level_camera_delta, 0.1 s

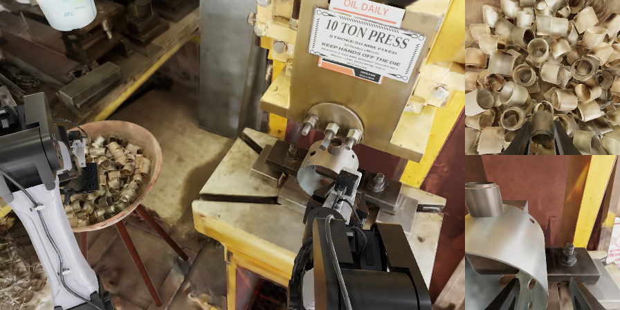R 221 640 459, 49 11 86, 87 -3 -49, 53. L -364 805 608, -7 85 52, 99 -1 15, 25. Camera 757, 0 76 66, 100 0 0

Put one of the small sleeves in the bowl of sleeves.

R501490501504500500501 L499497507503501501486
